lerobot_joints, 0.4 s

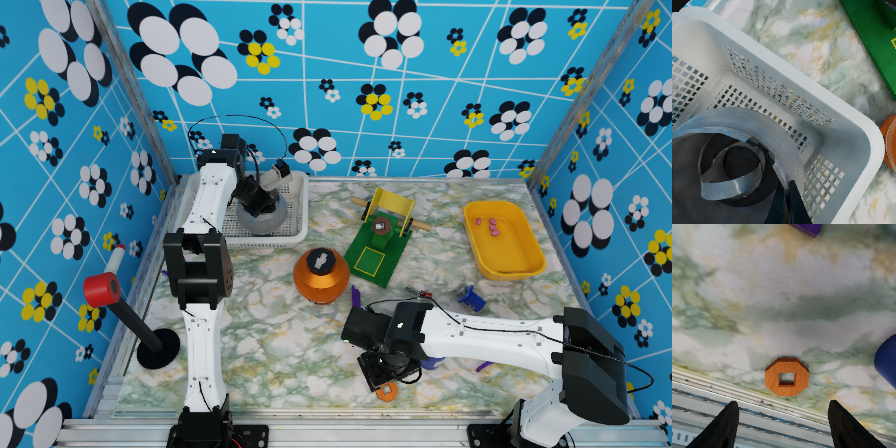R joints 67 96 66 -59 2 44, 121 -33 68, 4 3 -100, 38 -92 -1, 65. L joints 1 135 133 -70 25 50, 523 239 128, 27 -41 -87, -81 -59 3, 5. Camera -126 86 876, 62 -2 -78, -1 -100 2
{"right_j1.pos": 67.1, "right_j2.pos": 95.8, "right_j3.pos": 66.5, "right_j4.pos": -58.7, "right_j5.pos": 1.8, "right_j6.pos": 44.4, "right_grip.pos": 71, "left_j1.pos": 0.5, "left_j2.pos": 135.0, "left_j3.pos": 132.8, "left_j4.pos": -70.4, "left_j5.pos": 24.8, "left_j6.pos": 50.0, "left_grip.pos": 6}

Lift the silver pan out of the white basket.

{"right_j1.pos": 68.0, "right_j2.pos": 95.6, "right_j3.pos": 64.0, "right_j4.pos": -57.7, "right_j5.pos": 0.2, "right_j6.pos": 46.4, "right_grip.pos": 70, "left_j1.pos": 0.2, "left_j2.pos": 133.4, "left_j3.pos": 133.9, "left_j4.pos": -70.1, "left_j5.pos": 24.8, "left_j6.pos": 50.1, "left_grip.pos": 0}
